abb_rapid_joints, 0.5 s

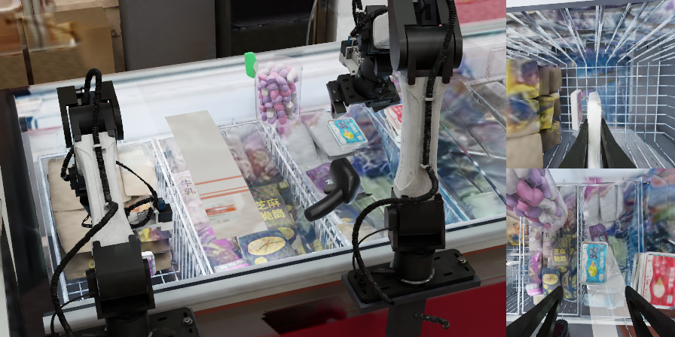R joints -13 104 68 -27 -7 -11, 422 -309 493, 47 1 -88, 0 -100 -1, 85. L joints -2 156 90 -22 21 89, 425 156 225, 3 -36 -93, -100 1 -4, 15. Camera -874 312 1351, 78 -25 -58, -30 -95 0
T_ROB_R: MoveAbsJ [-13.1,104.0,68.1,-26.6,-6.7,-11.4], vmax, fine, tool0;
T_ROB_R: g_MoveTo 85.1;
T_ROB_L: MoveAbsJ [-2.0,155.7,90.1,-21.5,20.7,88.9], vmax, fine, tool0;
T_ROB_L: g_MoveTo 14.9;

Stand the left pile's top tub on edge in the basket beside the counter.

T_ROB_R: g_MoveTo 86.0;
T_ROB_L: MoveAbsJ [-1.3,166.0,96.8,-20.0,19.8,88.6], vmax, fine, tool0;
T_ROB_L: g_MoveTo 12.0;
